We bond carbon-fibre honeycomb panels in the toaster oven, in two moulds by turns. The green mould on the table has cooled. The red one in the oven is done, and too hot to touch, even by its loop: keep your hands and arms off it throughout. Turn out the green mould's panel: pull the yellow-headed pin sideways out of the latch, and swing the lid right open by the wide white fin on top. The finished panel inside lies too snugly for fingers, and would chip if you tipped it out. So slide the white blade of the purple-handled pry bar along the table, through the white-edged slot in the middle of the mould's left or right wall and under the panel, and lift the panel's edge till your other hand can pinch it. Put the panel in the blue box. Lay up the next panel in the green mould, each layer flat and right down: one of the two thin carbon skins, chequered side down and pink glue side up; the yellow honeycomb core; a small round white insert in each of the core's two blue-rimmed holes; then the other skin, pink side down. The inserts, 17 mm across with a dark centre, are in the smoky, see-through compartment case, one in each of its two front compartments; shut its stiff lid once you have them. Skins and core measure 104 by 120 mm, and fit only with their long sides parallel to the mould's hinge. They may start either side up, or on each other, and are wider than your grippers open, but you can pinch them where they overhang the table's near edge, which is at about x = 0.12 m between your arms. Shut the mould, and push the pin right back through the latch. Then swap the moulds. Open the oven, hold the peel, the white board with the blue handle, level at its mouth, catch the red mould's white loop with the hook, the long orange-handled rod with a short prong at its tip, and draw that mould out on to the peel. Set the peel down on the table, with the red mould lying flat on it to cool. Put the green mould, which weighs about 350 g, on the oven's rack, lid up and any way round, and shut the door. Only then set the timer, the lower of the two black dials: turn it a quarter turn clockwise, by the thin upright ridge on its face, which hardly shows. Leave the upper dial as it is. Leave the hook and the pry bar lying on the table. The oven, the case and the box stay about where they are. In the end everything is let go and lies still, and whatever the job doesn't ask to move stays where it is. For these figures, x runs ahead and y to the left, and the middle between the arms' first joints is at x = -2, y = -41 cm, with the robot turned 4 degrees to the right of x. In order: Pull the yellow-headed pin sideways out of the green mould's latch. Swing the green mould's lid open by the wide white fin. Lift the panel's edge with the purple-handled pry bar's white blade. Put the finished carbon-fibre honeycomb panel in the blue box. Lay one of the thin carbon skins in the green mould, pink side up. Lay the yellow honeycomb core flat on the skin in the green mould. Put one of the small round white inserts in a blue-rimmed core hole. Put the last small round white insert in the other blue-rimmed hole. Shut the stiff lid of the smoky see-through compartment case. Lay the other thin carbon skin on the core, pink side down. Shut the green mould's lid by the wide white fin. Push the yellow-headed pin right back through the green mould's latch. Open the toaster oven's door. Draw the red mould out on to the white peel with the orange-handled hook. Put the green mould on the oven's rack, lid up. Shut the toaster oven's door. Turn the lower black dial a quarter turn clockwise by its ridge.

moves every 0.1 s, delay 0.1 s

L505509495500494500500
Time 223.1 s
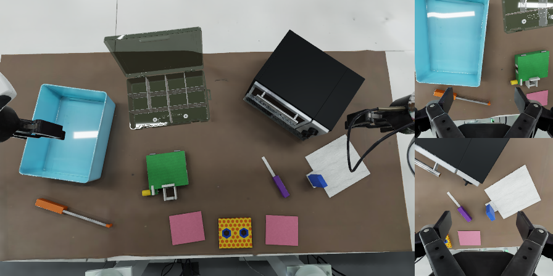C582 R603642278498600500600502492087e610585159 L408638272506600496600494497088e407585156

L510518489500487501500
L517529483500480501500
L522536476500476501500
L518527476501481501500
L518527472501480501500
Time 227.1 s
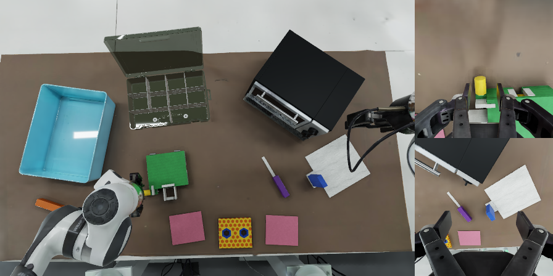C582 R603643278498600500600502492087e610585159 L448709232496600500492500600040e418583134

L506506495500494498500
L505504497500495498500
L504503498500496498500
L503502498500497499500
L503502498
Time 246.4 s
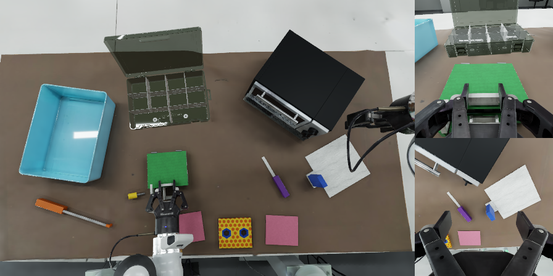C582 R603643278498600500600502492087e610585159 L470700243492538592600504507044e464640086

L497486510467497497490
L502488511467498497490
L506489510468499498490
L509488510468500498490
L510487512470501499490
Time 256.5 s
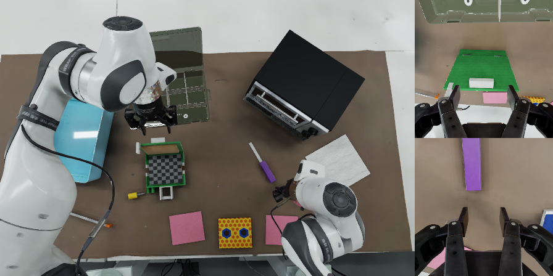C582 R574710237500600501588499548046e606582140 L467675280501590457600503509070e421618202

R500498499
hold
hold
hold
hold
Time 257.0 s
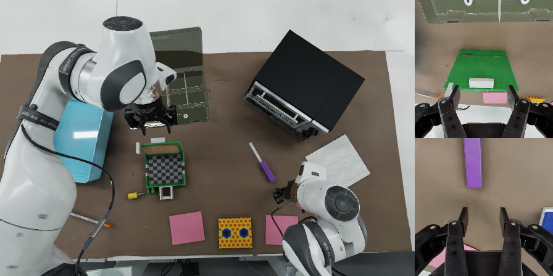C582 R574709236500600502588499548046e606582139 L467675280501590457600503509070e421618202

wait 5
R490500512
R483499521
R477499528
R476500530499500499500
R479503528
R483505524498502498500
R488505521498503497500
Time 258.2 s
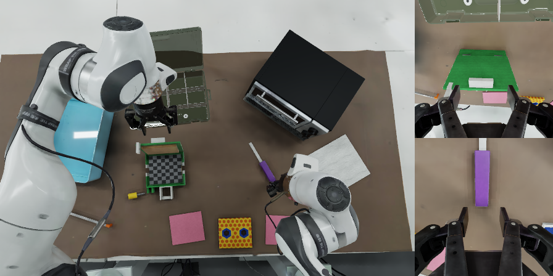C582 R567708243498600503587500550046e605583145 L467675280501590457600503509070e421618202

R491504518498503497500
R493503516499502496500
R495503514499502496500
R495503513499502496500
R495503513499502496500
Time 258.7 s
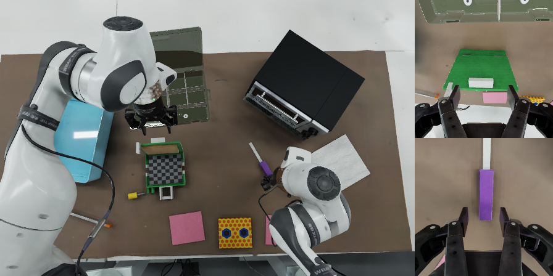C582 R563709247498600503587500550046e603583150 L467675280501590457600503509070e421618202

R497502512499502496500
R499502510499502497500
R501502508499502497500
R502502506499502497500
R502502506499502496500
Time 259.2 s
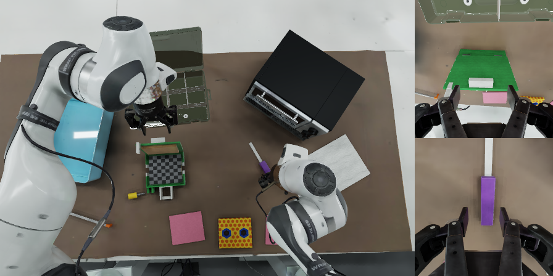C582 R562709249498600502587500550046e603584153 L467675280501590457600503509070e421618202

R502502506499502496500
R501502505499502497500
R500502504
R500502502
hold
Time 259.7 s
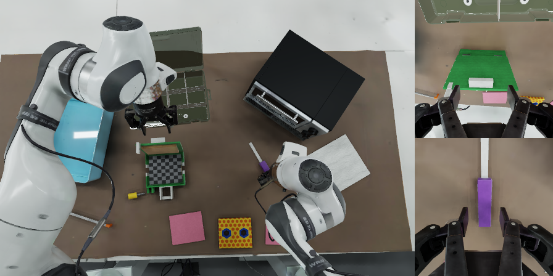C582 R562709250501600501588498548046e603584154 L467675280501590457600503509070e421618202

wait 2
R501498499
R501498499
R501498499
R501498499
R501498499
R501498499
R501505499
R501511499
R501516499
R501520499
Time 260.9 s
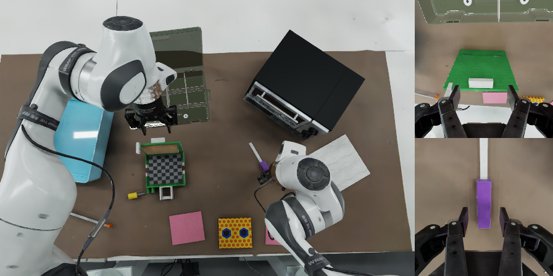C582 R563710250502600501587498548046e602584156 L467675280501590457600503509070e421618202

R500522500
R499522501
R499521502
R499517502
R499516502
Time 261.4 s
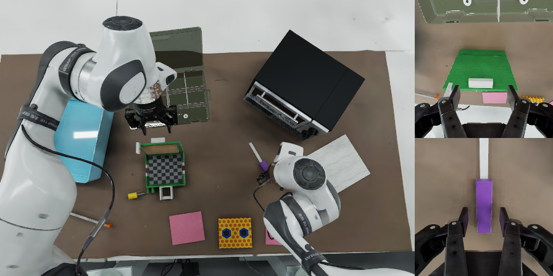C582 R563715250502600500587498548046e602585158 L467675280501590457600503509070e421618202

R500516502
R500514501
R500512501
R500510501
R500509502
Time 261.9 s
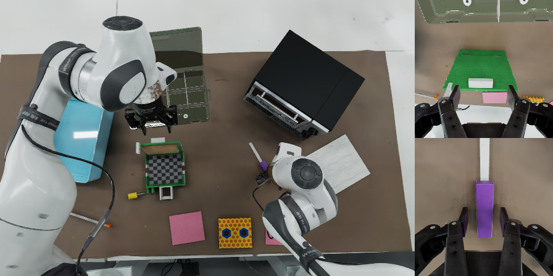C582 R563717250502600500587498549046e602585160 L467675280501590457600503509070e421618202

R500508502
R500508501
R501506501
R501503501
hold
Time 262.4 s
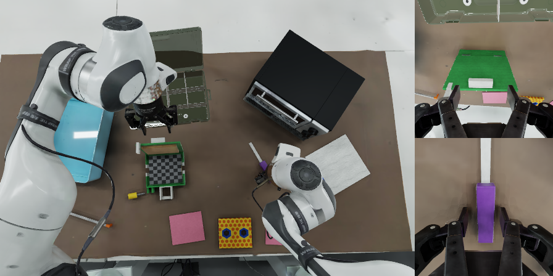C582 R562719250501600501588498548046e602586161 L467675280501590457600503509070e421618202

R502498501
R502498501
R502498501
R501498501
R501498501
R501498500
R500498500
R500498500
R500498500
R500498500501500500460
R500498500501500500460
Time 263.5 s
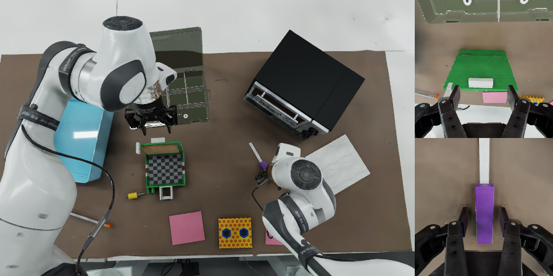C582 R562720250501600501588498548045e602586161 L467675280501590457600503509070e421618202

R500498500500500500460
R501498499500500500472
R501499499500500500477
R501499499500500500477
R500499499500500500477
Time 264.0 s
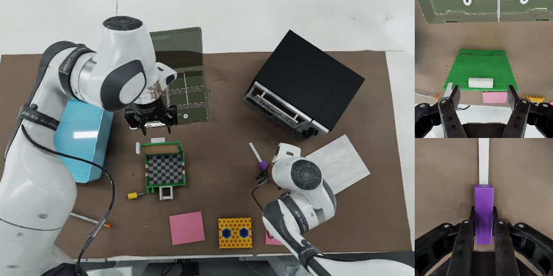C582 R563719250501600502588498548023e602586161 L467675280501590457600503509070e421617201

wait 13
R500493499 L505497496504502502500
R500487499 L509495491509505504500
R500476499 L514493484516508507500
R499467500 L514491477522510511500
R497472501 L507492469526512515500
R496481501 L500494465528513517500
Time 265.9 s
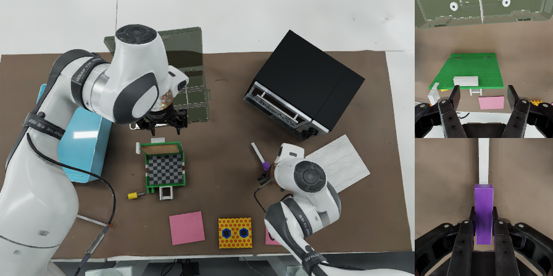C582 R564712250503600503588496548023e602585157 L476673278498596471600503502070e422609193

R494491502 L493499463528512518475
R494499502 L488505463528511517475
R493497503498496502490 L485510464528511517475
R492493504498493502490 L484513465528511516492
R488485508497485502490 L483515465528511515500
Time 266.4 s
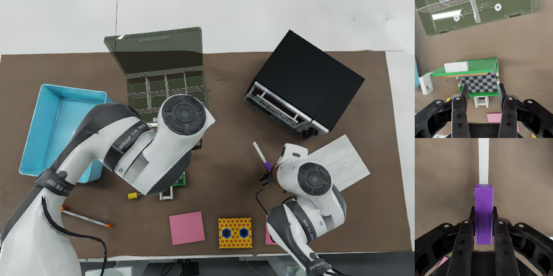C582 R564710250503600503587496549023e603584153 L480672268482598499598518491045e422593173

R484478510497478501490 L482515465529511515500
R477478512497473501490 L481516466529512514500
R471481512498471501490 L481516466529512514500
R463489510498471501490 L480517466529513513500
R459496510497471501490 L480517466528513512500
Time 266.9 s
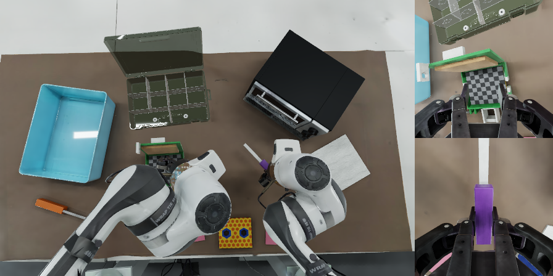C582 R559703252503600502571496570023e602584154 L479679258469589532592537487045e421586153

R454505510496471500490 L480518467528513512500
R451512512496470500490 L480518467528513512500
R449520514496470500490 L482518468527514512500
R449524516497470499490 L483518469526514511500
R462521515497478499490 L486511476519511508500
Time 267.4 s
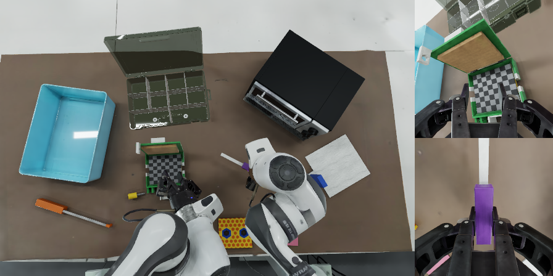C582 R544702252503600501542498591023e599585158 L476687248463569563583554490045e421584140

R462522515498478499490 L487511478519511507500
R462523515498477498490 L487509481520511508500
R468520514498480498490 L488507484518510507500
R466521512498481499490 L488508482517509507500
R469520512498483499490 L490508485515509507500
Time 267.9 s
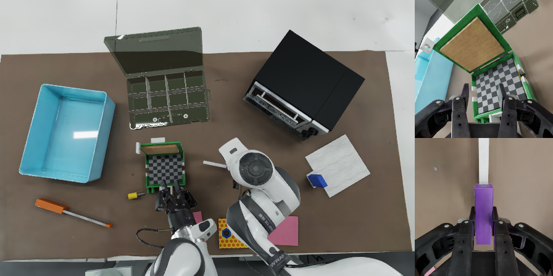C582 R532707253504600500517499598023e595589167 L473693242465550579577563494045e422584137

R472519512498484499490 L491507487514509507500
R475518511499486499490 L493509488512508506500
R480516511499488499490 L496509491509507505500
R484515510499491499490 L497510491509507505500
R487513510499492499490 L497510492510508505500
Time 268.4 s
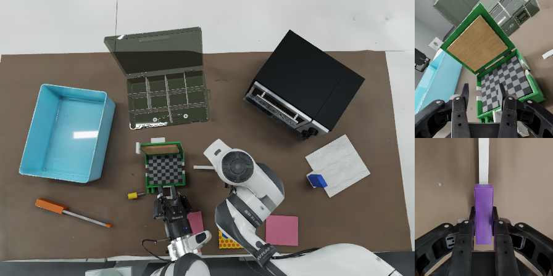C582 R524711254504600500502500600023e592592173 L471695239467536587572569499045e423584137

R488512509499493499490 L497511491510508505500
R488512509499494499490 L498513489510508505500
R488512508499494499490 L499513489510508505500
R490511508499495499490 L500511490508508504500
R492511508499496499490 L500510491506507503500
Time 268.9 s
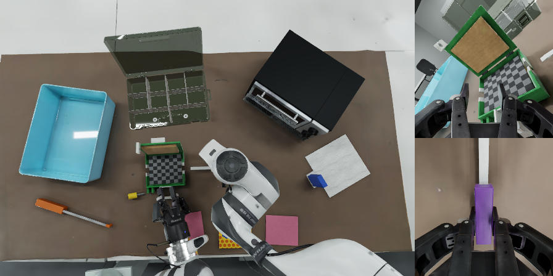C582 R521713254504600500497500600023e591593175 L470697237470523593568573504045e426585144

R494510508499496499490 L500508493505507502500
R495509508499497499490 L500505494504506502500
R495509508499497499490 L501503494503506502500
R495509508499497499490 L501503494502505501500
R495509507 L502502495502505501500
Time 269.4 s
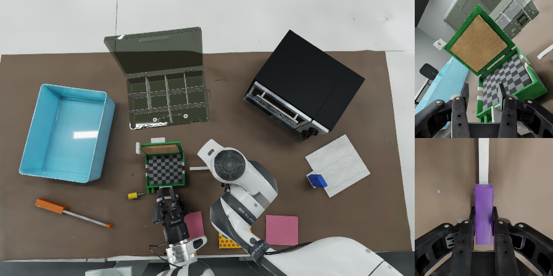C582 R520713255505600500495501600023e590594176 L469699236471520593567574505045e427586148

R496507505 L501501495502505501500
R498504503 L500502495502504501500
L499501496501503501500
R502498500
R503497500
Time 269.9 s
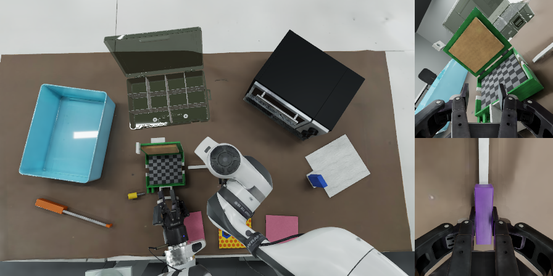C582 R518716256505600498493502600023e589597179 L470700234475519595567574503045e427586148

R503497499 L499498502
R503497499 L499497503
R503497499 L499497502
R503497498 L500498502
R502497498 L501498501
